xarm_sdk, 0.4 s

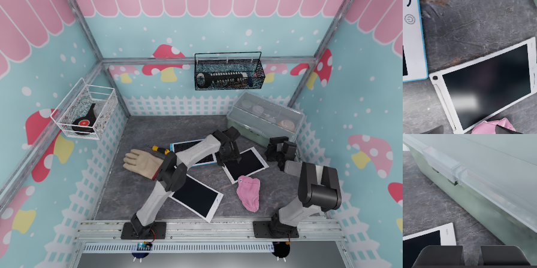R 390 -348 32, 82 17 -55, 17 -98 -6, 0. L 301 -124 81, 18 -31 -93, 13 -93 34, 74. Camera -121 38 886, 62 0 -79, -1 -100 0
right.set_servo_cartesian([390.3, -348.4, 32.3, -173.6, -56.3, 4.3])
right.set_gripper_position(0)
left.set_servo_cartesian([301.3, -124.2, 81.1, 160.2, -7.0, 10.6])
left.set_gripper_position(846)

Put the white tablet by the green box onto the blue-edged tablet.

left.set_servo_cartesian([291.1, -118.0, 63.3, 163.6, -3.7, 10.4])
